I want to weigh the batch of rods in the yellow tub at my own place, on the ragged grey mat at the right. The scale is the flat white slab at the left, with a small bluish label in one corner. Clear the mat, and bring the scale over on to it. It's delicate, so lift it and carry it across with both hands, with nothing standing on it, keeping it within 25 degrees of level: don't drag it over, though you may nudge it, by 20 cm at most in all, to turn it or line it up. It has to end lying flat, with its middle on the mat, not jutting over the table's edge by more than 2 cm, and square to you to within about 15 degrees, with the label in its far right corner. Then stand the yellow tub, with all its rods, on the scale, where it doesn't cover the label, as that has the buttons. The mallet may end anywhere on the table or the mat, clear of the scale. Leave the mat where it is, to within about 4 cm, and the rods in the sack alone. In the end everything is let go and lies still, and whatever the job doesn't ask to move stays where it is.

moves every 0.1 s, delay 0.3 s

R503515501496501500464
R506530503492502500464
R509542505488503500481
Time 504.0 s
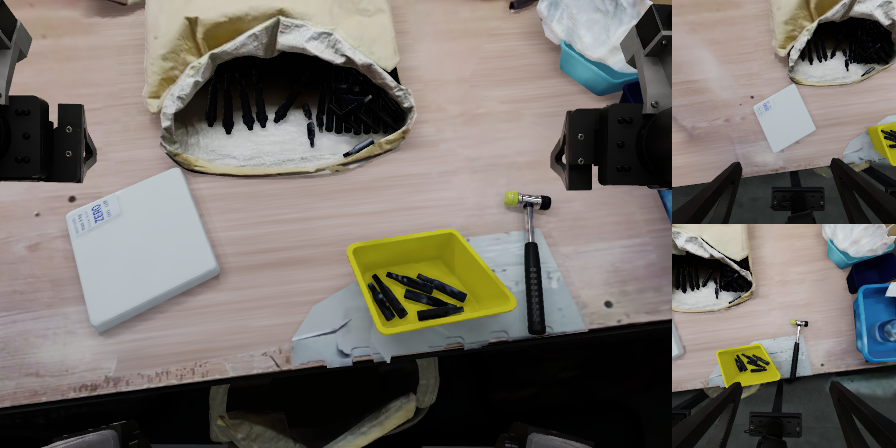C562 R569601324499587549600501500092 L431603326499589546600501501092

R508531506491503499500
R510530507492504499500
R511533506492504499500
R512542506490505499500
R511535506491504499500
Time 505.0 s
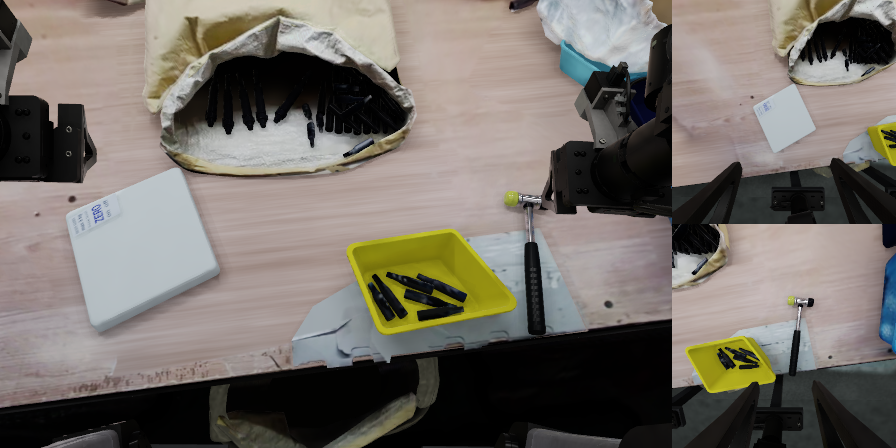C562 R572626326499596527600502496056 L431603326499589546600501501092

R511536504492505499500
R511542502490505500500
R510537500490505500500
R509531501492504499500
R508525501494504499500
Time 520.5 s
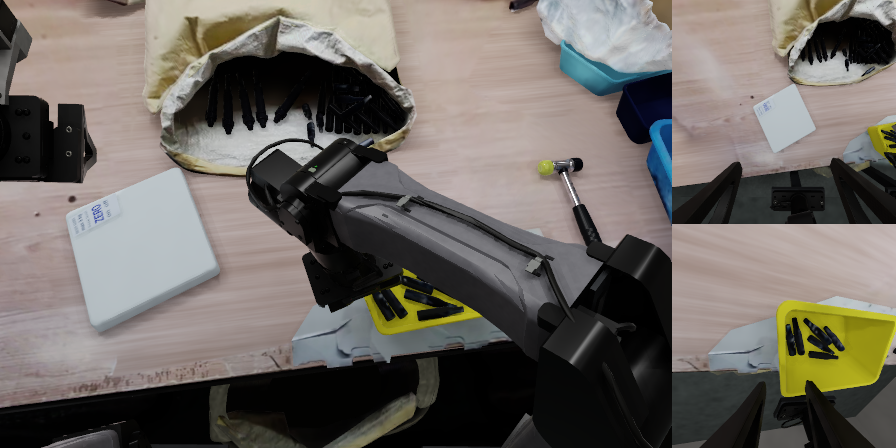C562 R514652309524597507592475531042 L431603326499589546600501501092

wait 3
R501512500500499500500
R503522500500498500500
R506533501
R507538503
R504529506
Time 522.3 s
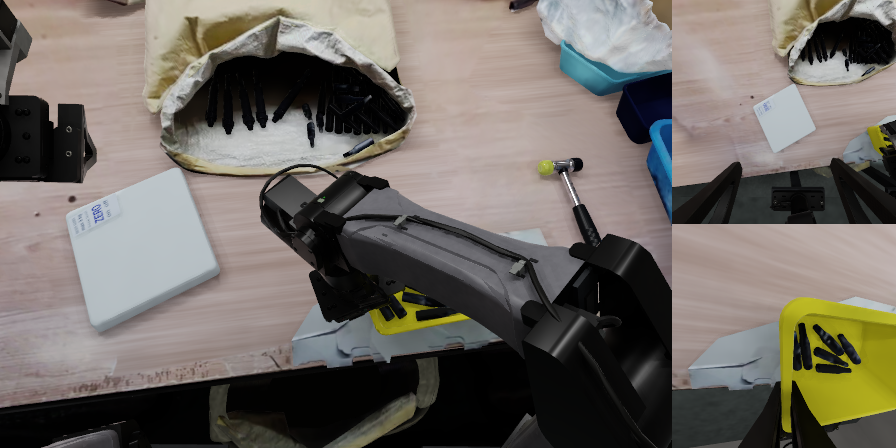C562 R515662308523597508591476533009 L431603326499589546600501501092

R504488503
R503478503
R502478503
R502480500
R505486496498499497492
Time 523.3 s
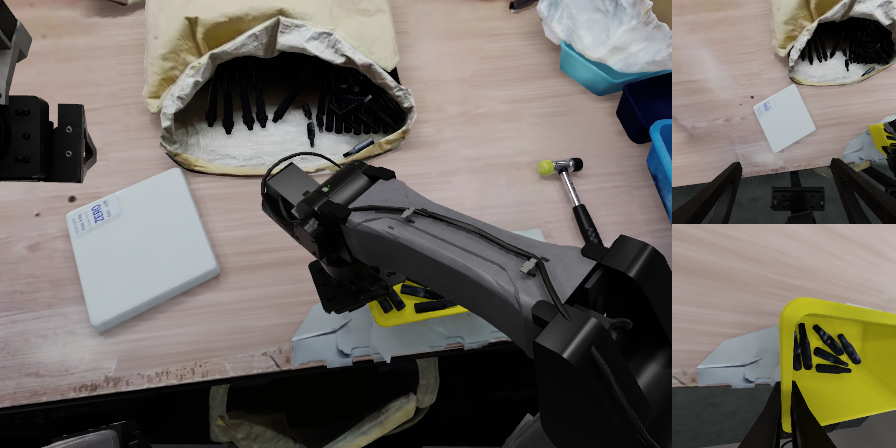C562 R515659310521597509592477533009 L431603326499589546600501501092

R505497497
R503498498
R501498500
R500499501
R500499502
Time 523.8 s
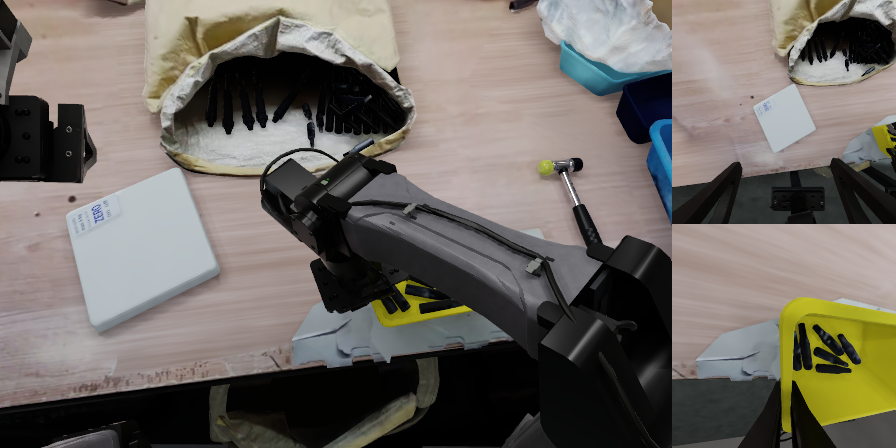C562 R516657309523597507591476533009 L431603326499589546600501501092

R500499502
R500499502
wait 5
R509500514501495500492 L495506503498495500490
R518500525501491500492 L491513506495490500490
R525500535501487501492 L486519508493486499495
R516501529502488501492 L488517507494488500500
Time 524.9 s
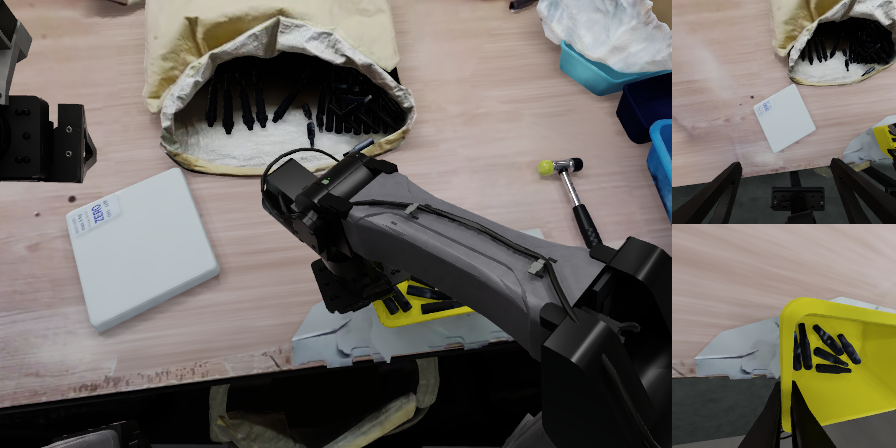C562 R517657309523597507591476534009 L431603326499589546600501502090

R512501531502485502492 L487517507494487500500
R512502534503483502492 L485517508495485500500
R515502542503481503492 L483520510494483499500
R511503537503485502492 L485517509495486500500
R510503538503483502492 L484517509495485500500
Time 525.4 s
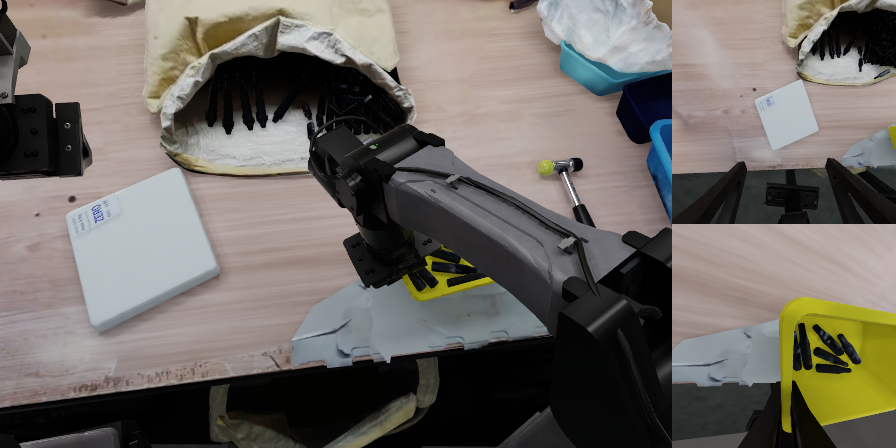C562 R527656318524597507587475542009 L428608327495592539599500513083

R511506540503482501492 L483517509495484500500
R515509545502481501492 L481520510494482499500
R511512539502485501492 L483517509496485500500
R510513540501484502492 L483516509496485499500
R510513543502482502492 L483515508496484499500
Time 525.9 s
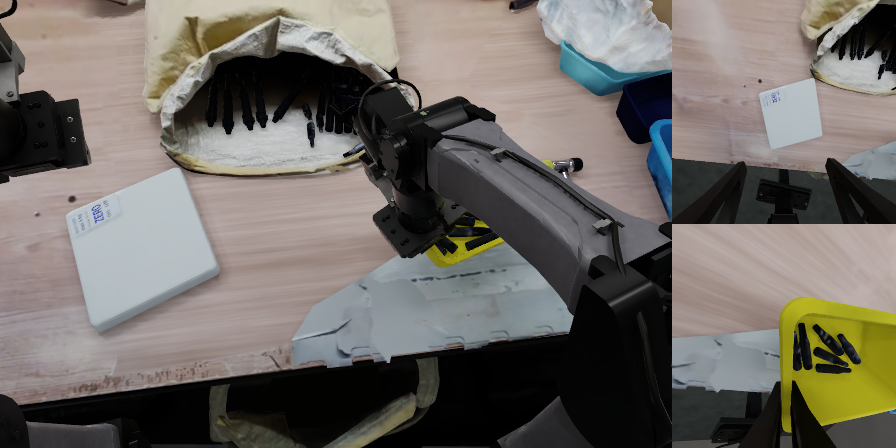C562 R535654328521597511581476553009 L425614330492595531597499526083

R513512549502481503492 L481520509495482499500
R509512542503485503492 L484515508496485500500
R507513542503484504492 L484513509497485500500
R506514544502483505492 L483514509497484499500
R510515551503481505492 L481517511496483498500
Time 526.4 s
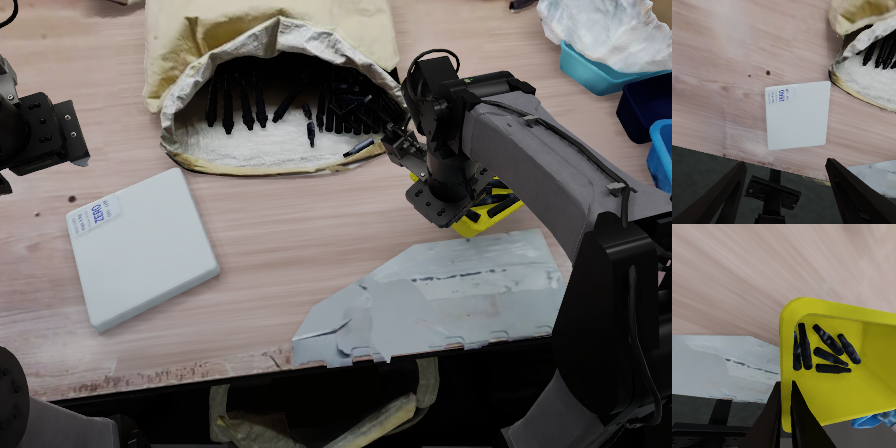C562 R547654340522597513571475566009 L420622333491597521590499544083

R506515545504485505492 L483512510497486499500
R507515544504484505492 L484511510498486499500
R506515546503483506492 L484512510498485499500
R509515553504481506492 L482516511497483498500
R506515544504485506492 L485513510497486499500
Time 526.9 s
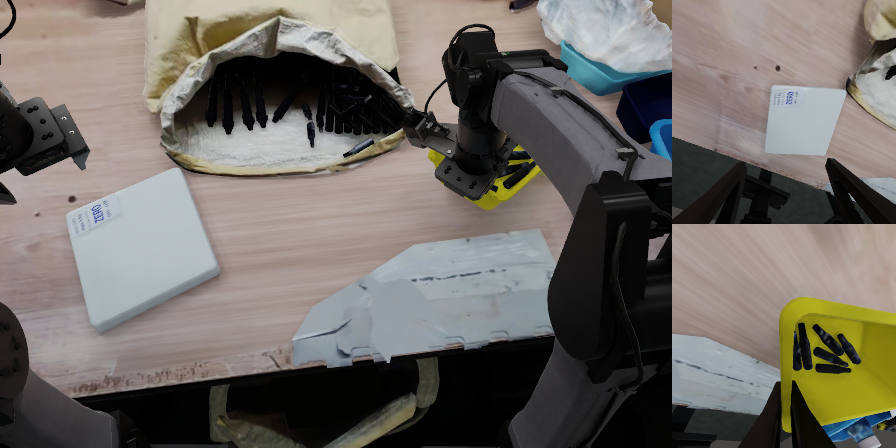C562 R556655351521597514561476576009 L416630335492599512582500557083

R505522538503486506492 L483519511496483497500
R502528538504486506492 L481523513496479495500
R496533535504488506492 L477531515495475493500
R493535529505491506492 L477537514494474491500
R489526524506494506492 L486526511496480493500
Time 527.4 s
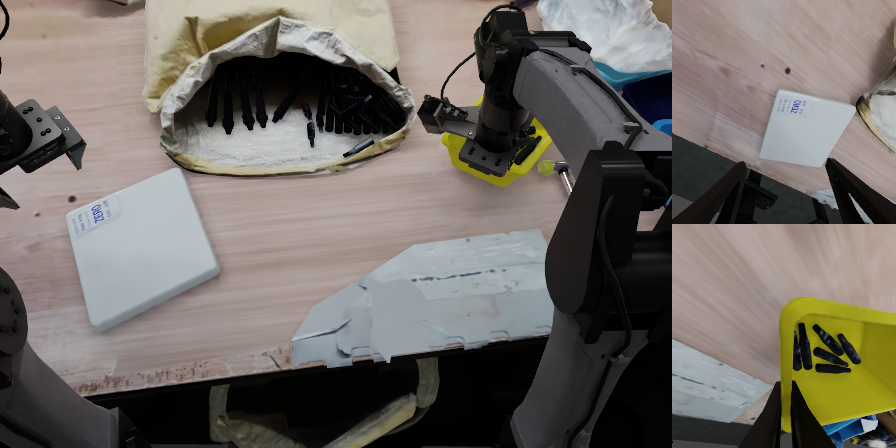C562 R563657362518597516549477584009 L411637339494600505571501570083

R487521521506495507492 L488524512498480492500
R487521518505496507492 L488525514498479491500
R487521516504497507492 L490520512499483492500
R488521515504497506534 L490529509498483492500
R488521515503497506534 L493533507498484492500
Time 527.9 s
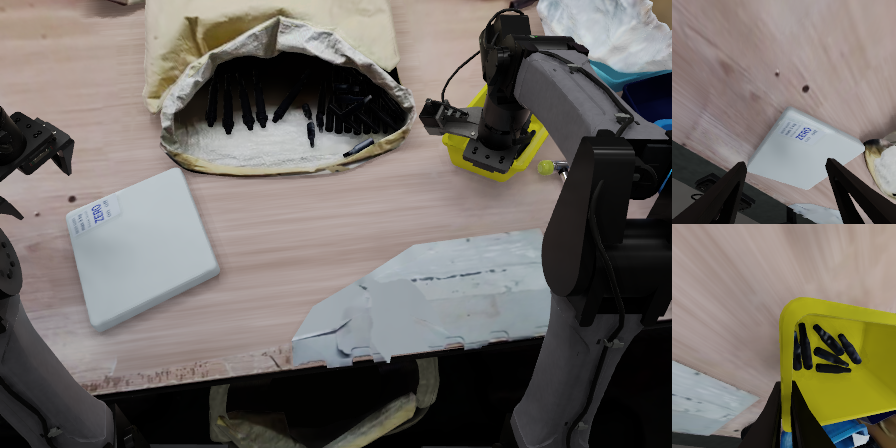C562 R565661366517597517544477587009 L402649343500600497551502586083

R489520512503497506523 L495529508499487493500
R490519506500498505500 L497522505499490494500
R493512503500498504500 L500511503499494496500
R495502502 L502504501500496496500
R497496501 L503504500499497497500
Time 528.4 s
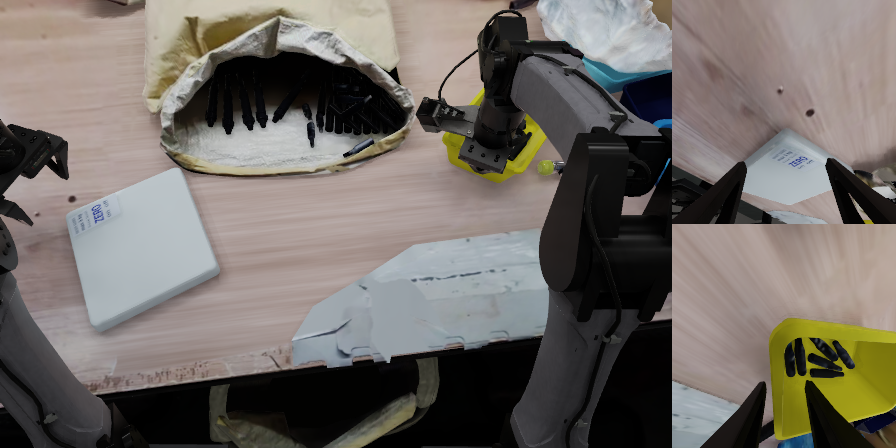C562 R564664369514597521543475587042 L398660346507600496535501594083

R497483496 L503504500499497497500
R497470492 L502504499499497497500
R496456489 L502504499499498497500
R496442488 L501503499
R495438487 L501502499
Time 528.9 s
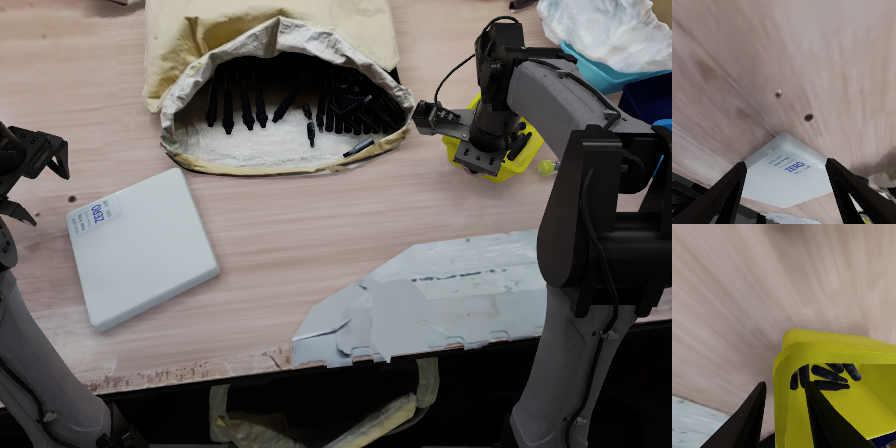C562 R562666370511597521542476587042 L398661347508600497532500595083

R482443481501500501540
R469453474500500502540 L501498499
R461463471498500503521 L500498499
R457470470498500504500 L500498498
R459476469498501504500 L501498498
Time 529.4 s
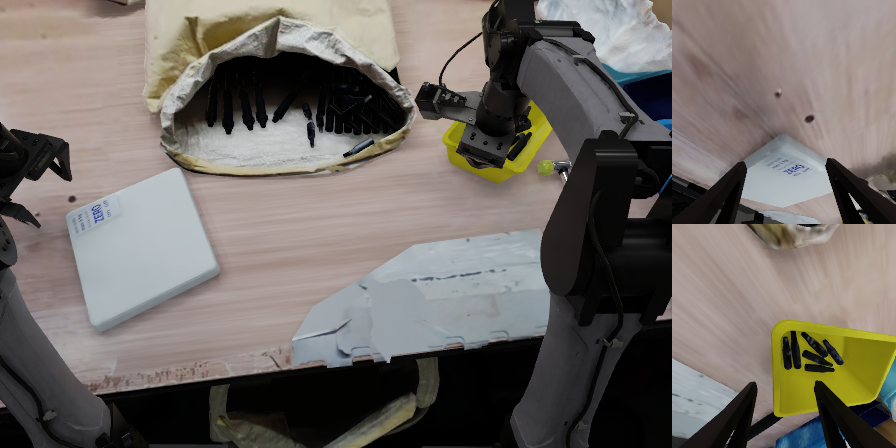C562 R560656369510597522542476588071 L398662347510599497531500595083

R459480468498502505500 L501499497
R472483473498503503500 L501499497
R471483474498503504500 L501499497
R470483473498503504500 L501499498
R462483469498502504500 L501499498
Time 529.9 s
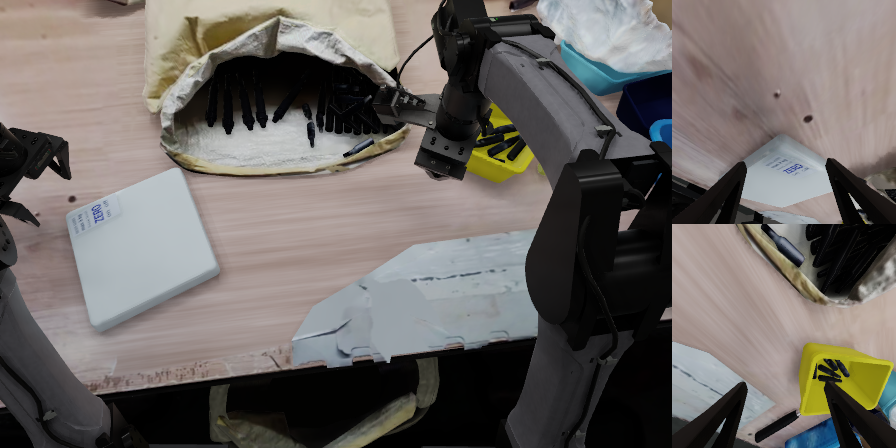C562 R543651362505598521538479590081 L398662347510599497531500595083

R471482473499502503500
R471482474499503504500
R471484474498503504500
R465485471498503504500
R472484474499502503500
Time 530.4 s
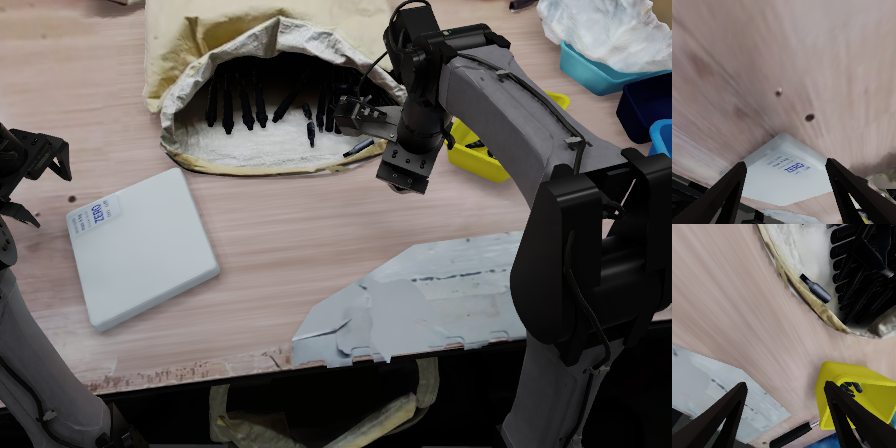C562 R530652357500598519537482591081 L398662347511599496531500595083

R472485474499502504500
R472484476499503504500
R465485475499502505500
R471485478500502504500
R471486479500502504500
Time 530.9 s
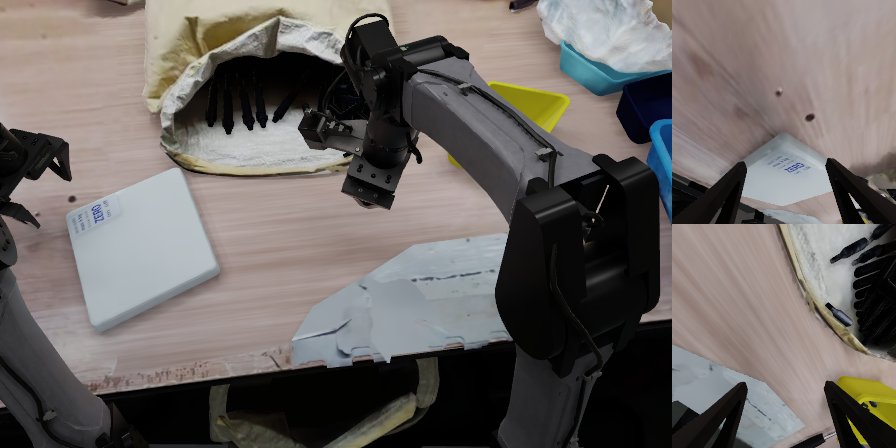C562 R517653351496599517537486592081 L398662347511599496531500595083

R471488480500503504500
R464490477499502505500
R471490481499502504500
R470492483500502505500
R468495485500503505500
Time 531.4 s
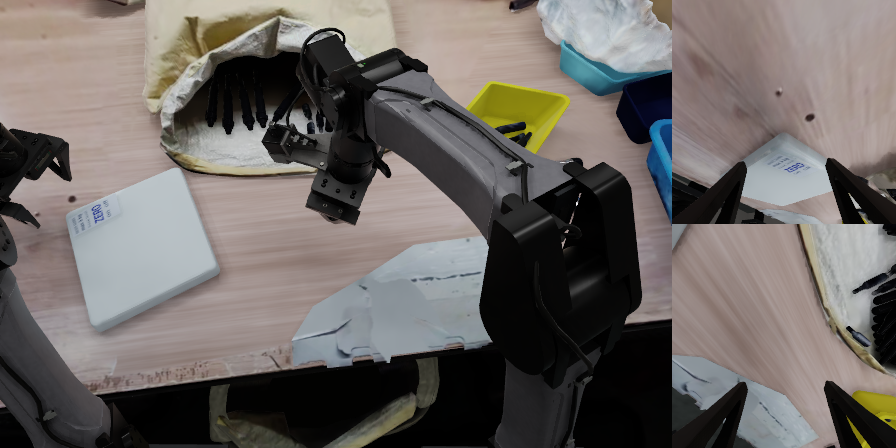C562 R505653344492599515536489593081 L398662347511599496531500595083

R461497483500502505500
R469497486499502504500
R468500487499502504500
R465500489499502505500
R457499487500501506500
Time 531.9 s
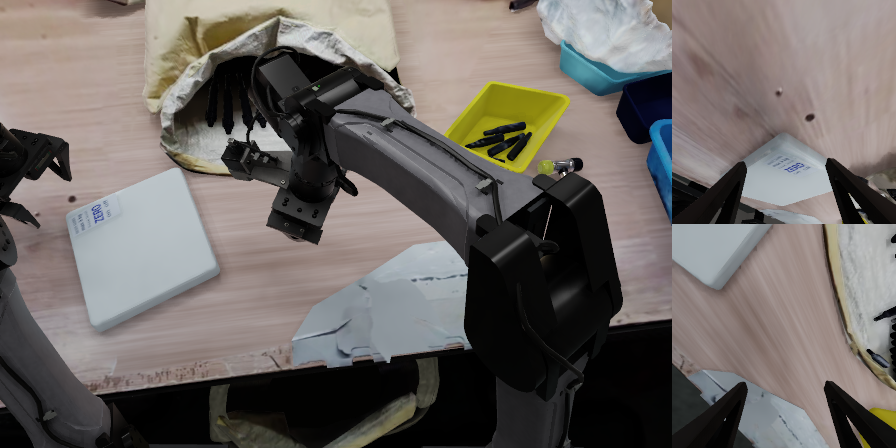C562 R492653337486598513534492594081 L398662347511599496531500595083

R464496490501501505500
R463496490501502505500
R463495492501503506500
R460496491501502506500
R464496490500501505500
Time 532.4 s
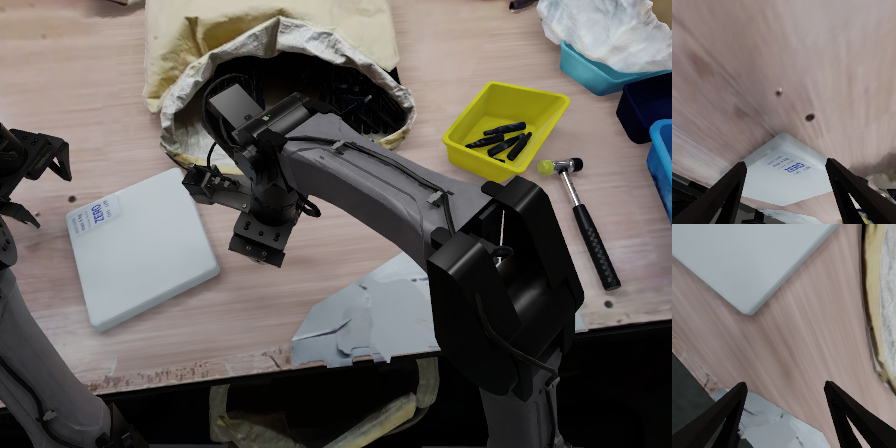C562 R480657330483598509531496595081 L398662347511599496531500595083

R471498493500502505500
R476498496501502504500
R480499497501503504500
R481499497501502504500
R482497497501502504500
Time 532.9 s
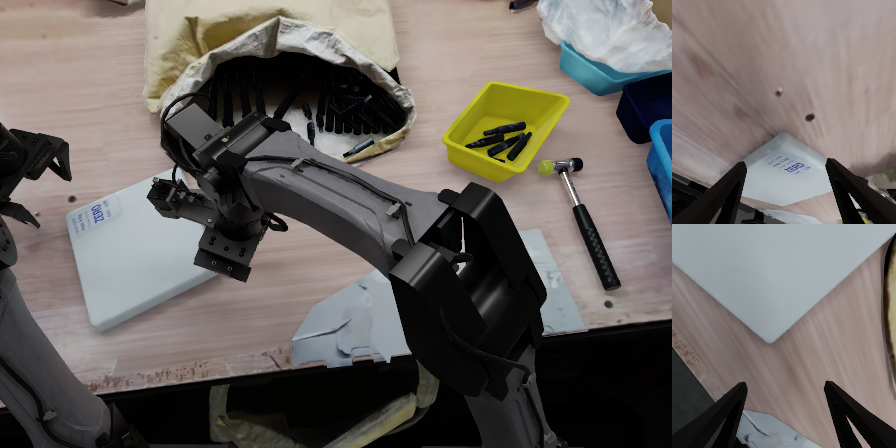C562 R469659327479597508530499595081 L398662347511599496531500595083

R484497498501502503500
R485498498501502503500
R485498497501501503500
R484497497501501503500
R487496498
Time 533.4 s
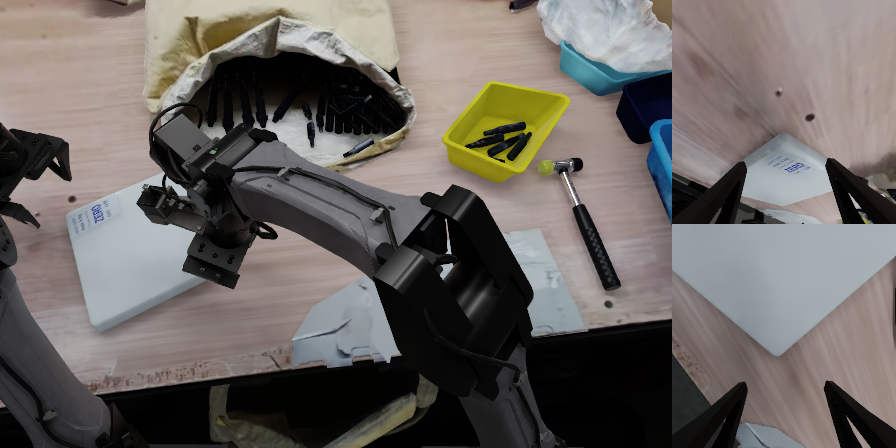C562 R465662325477597508530499595081 L398662347511599496531500595083

R489495499
R491493500
R491491501501502502500
R492491501501502502500
R492491501501502502500
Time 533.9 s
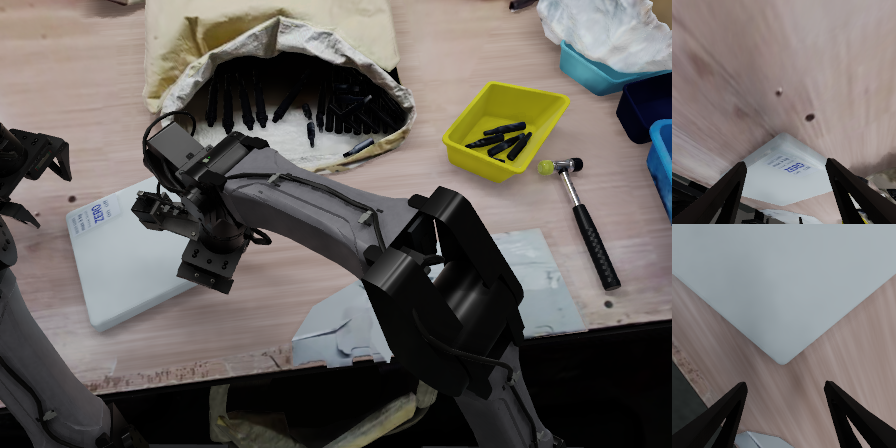C562 R463664324477597507530500595081 L398662347511599496531500595083

R494493499
R497496498
R500499499
hold
R502500500
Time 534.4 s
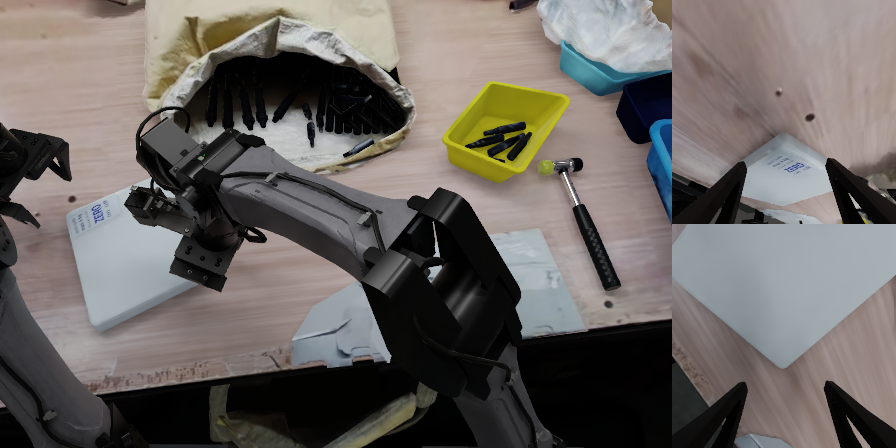C562 R460662325475596509531500595081 L398662347511599496531500595083

R502500500
R502500500
R503501499
R503501499
R502501500
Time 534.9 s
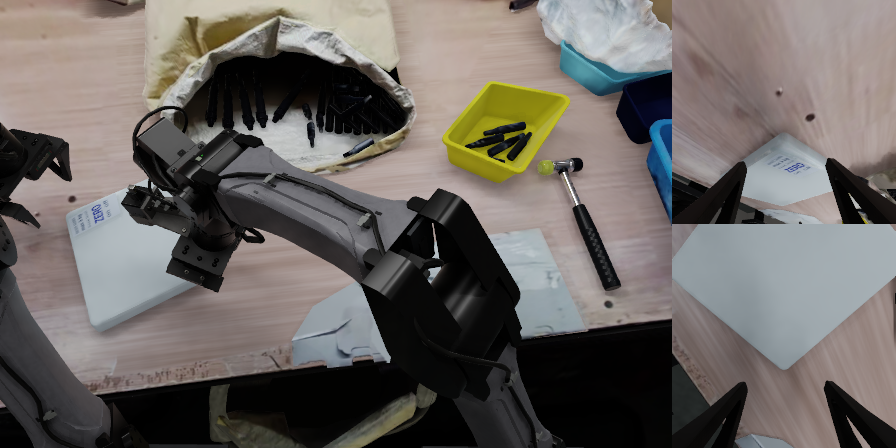C562 R460661325474596509532500595081 L398662347511599496531500595083

R502501500
hold
R503512498 L502512501
R504523497 L505524502
R504532496 L504530504
R501533498 L499529509503501502500
R496525503502501502494 L496522513505500503494
R495520504503501503494 L497520513504500502494
R493513504503501503489 L499515512503500502488
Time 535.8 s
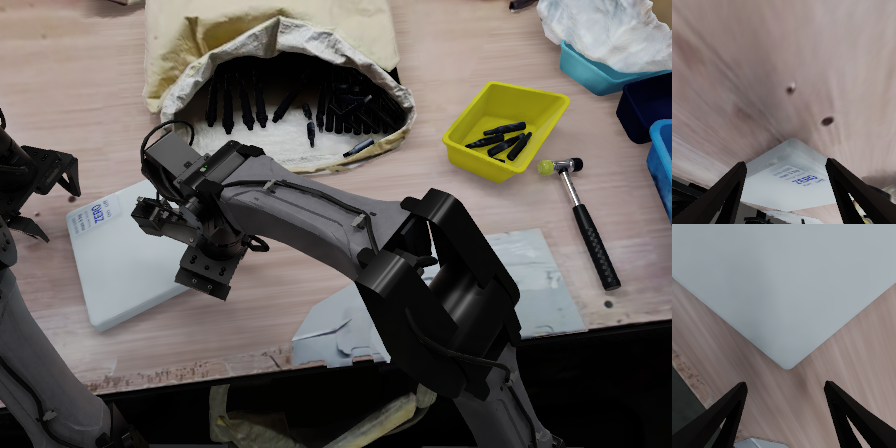C562 R462667323477597507532501595081 L400668343513599492531504595083

R492509504502500502492 L502511510503500501491
R491506505502500502490 L505510507502500501490
R489503505502500502493 L507509505501500501494
R487497502503502502500 L512504506502503501500
R486492499504504503500 L516499508504505502500
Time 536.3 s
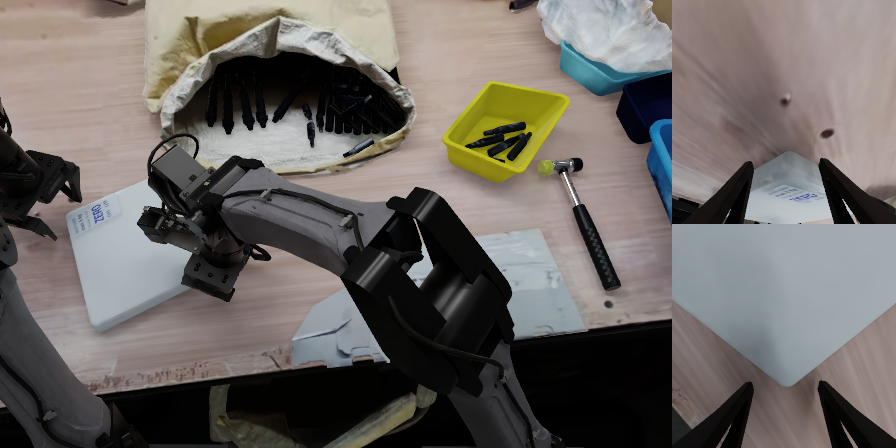C562 R462673323477597507532501595067 L400672344512599494531502595068

R491493491503507502500 L521496508505509502500
R495494486503509502500 L525495507504512501500
R501495481503513502500 L532497504503516500500
R504493476503515502500 L537500502502520498500
R505490470503516503500 L541501500501522497500
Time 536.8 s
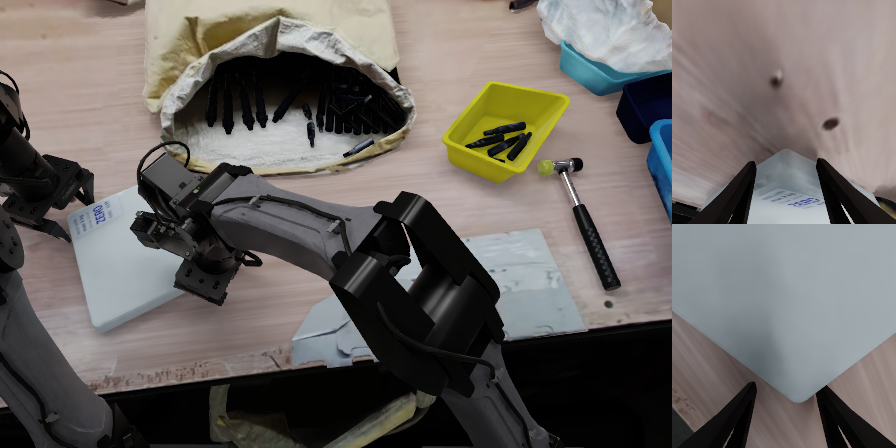C562 R459674321477597507535502594062 L405673344510599495535501594064

R504490469503517504500 L543501499500523496500
R504490470503517504500 L544502498500523495500
R503490471502518505500 L545502497500523495500
R503490473503518505500 L545502496499523494500
R503490474503518505500 L546502495499523494500
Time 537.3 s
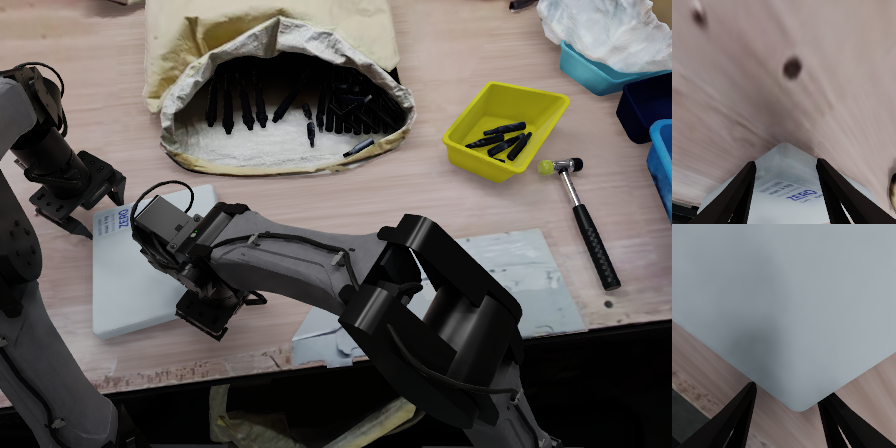C562 R463675309483598510550500586062 L416672344508600494555501584064

R502490479503516505500 L541503494499520494500
R501490484503515505500 L536503493499517494500
R499490494504511505500 L526502494499511495500
R498490500504507505500 L519502496499507495500
R502486502507504506500 L503500506499503497500
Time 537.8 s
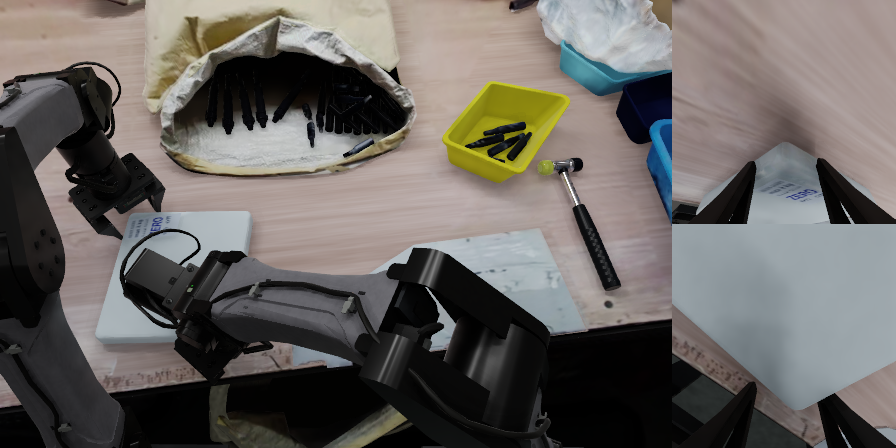C562 R466675297486598511565500576062 L429672343507599492574501567064

R506481501508501506500 L490498514499501500500
R508463498508501505522 L489480517499501500521
R505446498508501505522 L489467517499501500521
R504451510508493506510 L492476498495493498509
R506463521508486506500 L496490481492485496500
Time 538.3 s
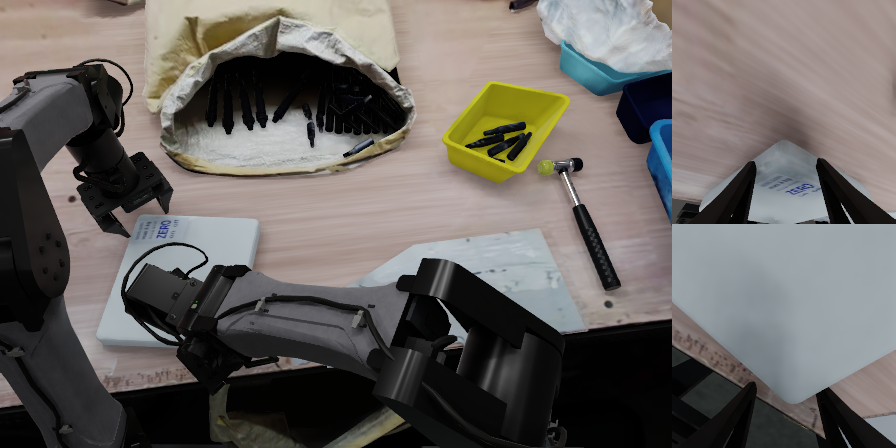C562 R468674294486598513570501571067 L431669345506600493578499563068

R508477530508480506500 L498502469490478495500
R509484535507476506500 L500501468492473494500
R507486533507473508500 L502495471495471494500
R502485530507470510500 L502492474498471494500
R498484529507469512500 L502493476498470493500
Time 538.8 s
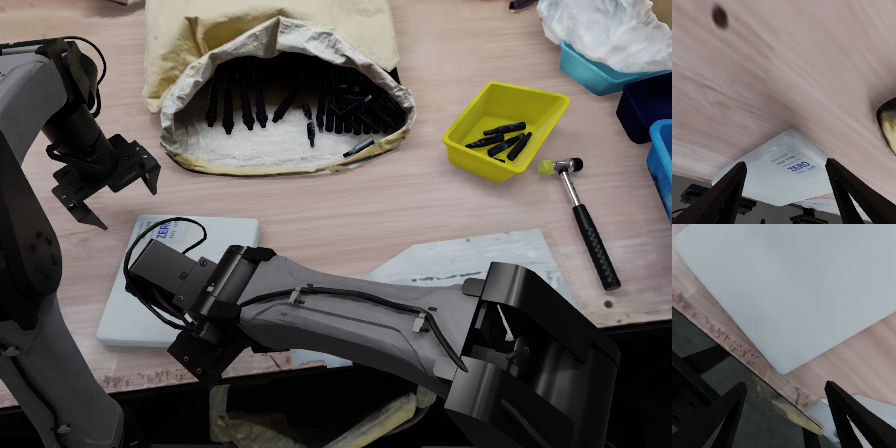C562 R469663299479596516562500578083 L427663343508599490569501572083

R496484529506468513500 L502496476498470493500
R496484530506468514500 L502498479499470493500
R494485530506468514500 L502499480500470493500
R491486531506468514500 L502498483502470493500
R490489532505468514500 L501498486503470493500
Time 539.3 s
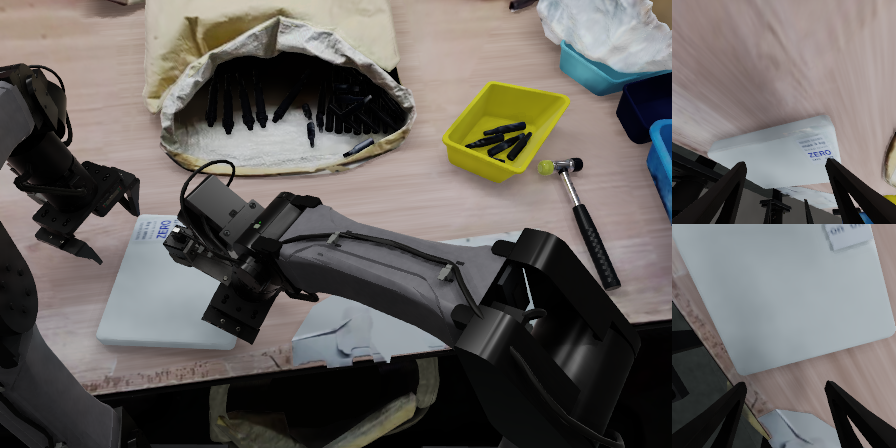C562 R473663311470595510537502593083 L426661330517598489540503591083

R493493529503468513500 L500499487503470494500
R497495526502468511500 L500499488504470494500
R500496523500467510500 L499500488504470494500
R502496520499467510500 L499500488504470493500
R505498518498468509500 L498500488505470493500
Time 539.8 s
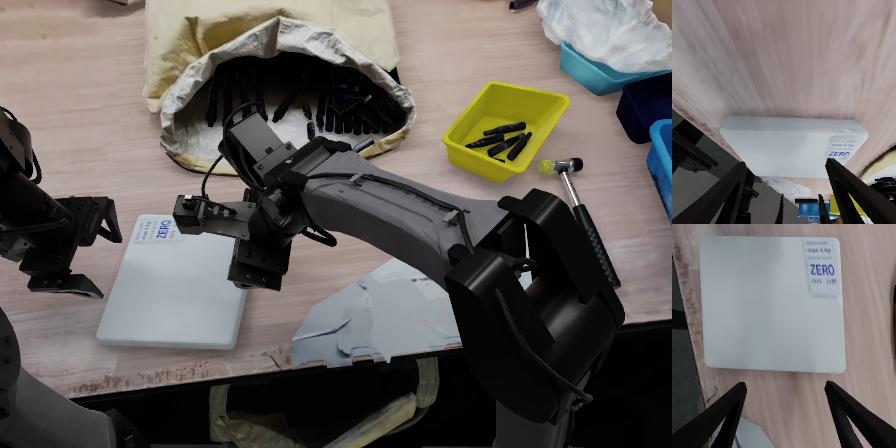C562 R472660325456590502505500600083 L426660318526596495506504600083

R507499515497468509500 L498500488505471493500
R508499513495468509500 L499500488506471494500
R508500511494469508500 L498500489506472494500
R509499501493477506500 L499500496505480495500
R509498489493485504500 L498500498505481496500
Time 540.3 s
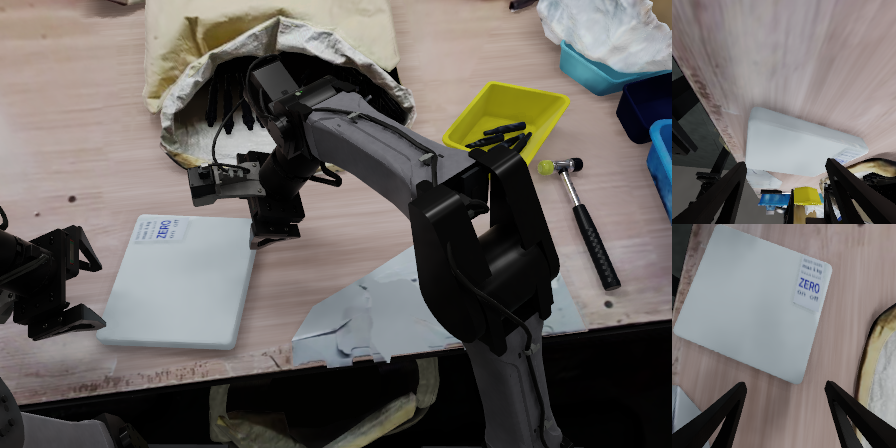C562 R472660339450586488472497596083 L425660308531595507469503595083

R509496481493491502500 L498501498505482496500
R505495485494494502500 L498501495505482496500
R503495489495496503500 L497500500505487497500
R502495491496497503500 L498500503505489497500
R502497493497498502500 L498500503505490497500
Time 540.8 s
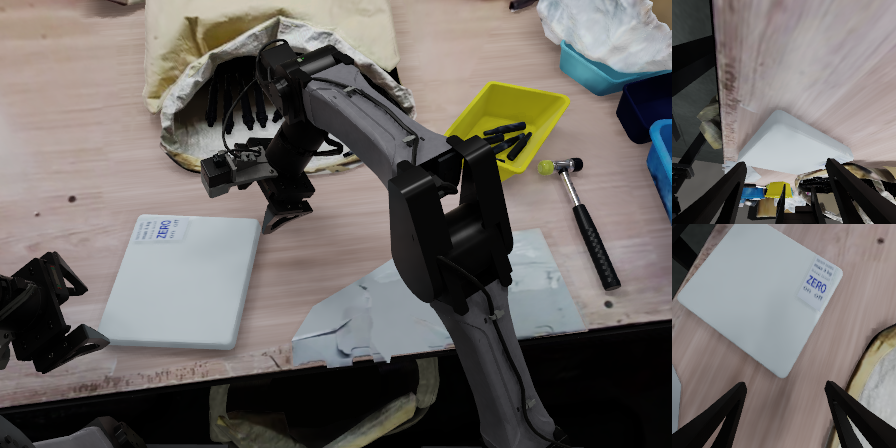C562 R474662343451584475452498588083 L424660301531593518445502584083

R502498496 L498500501505489497500
R502499498 L497499501505489497500
R502500500 L497500500504489497500
R502500501 L498500501504491497500
L498500504504494498500
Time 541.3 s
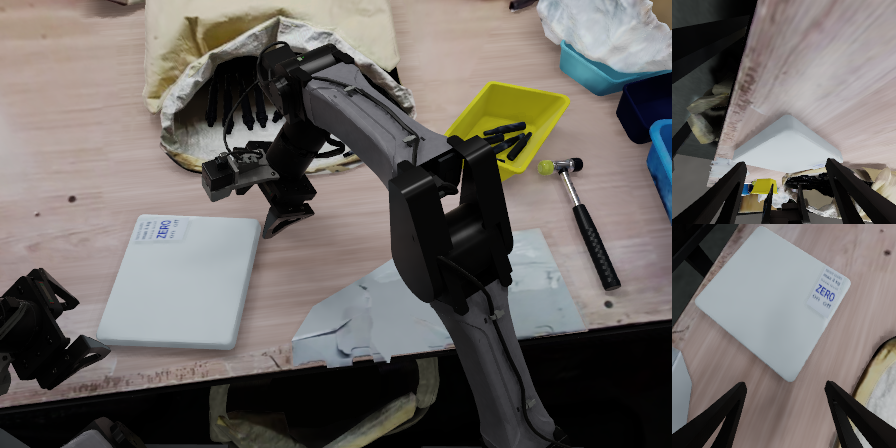C562 R474661341450582471449500586083 L424660297530593524434502575083

L499499507504496498500
L499499508504497498500
L498500508503498498500
L498500508503498499500
L498500507503499499500
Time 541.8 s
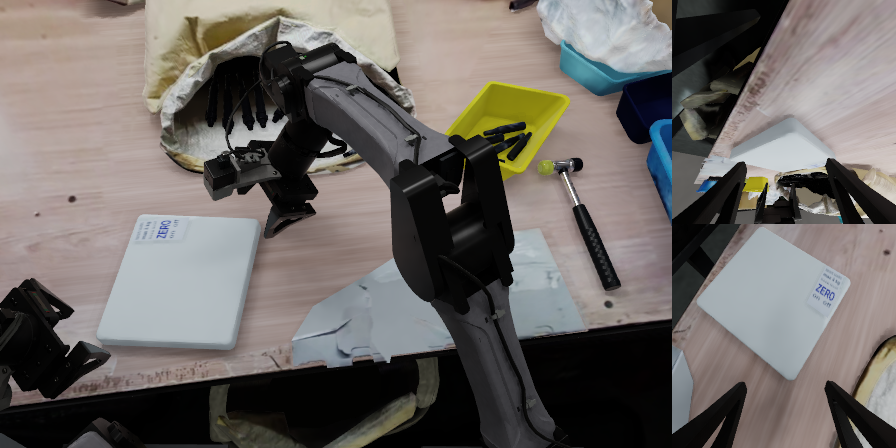C562 R474660341450581471449500586083 L424660296529592527429502570083

L499500505
L500501503
L500501501
hold
hold
